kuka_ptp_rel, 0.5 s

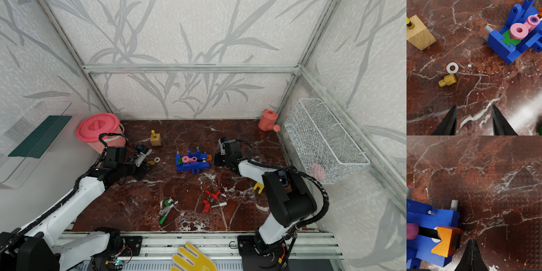R joints 19 99 50 2 -10 16, 397 -136 56, 58 38 -72, 22 -92 -31, 0. L joints -8 69 44 -26 17 21, 308 211 126, 55 -38 -75, -57 -82 0, 36. Camera -53 -57 797, 64 0 -77, 0 -100 0

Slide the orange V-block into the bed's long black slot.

R: PTP_REL {A1 0.25, A2 -0.18, A3 -0.11, A4 0.25, A5 0.26, A6 0.18}
L: GRIP(36.8)
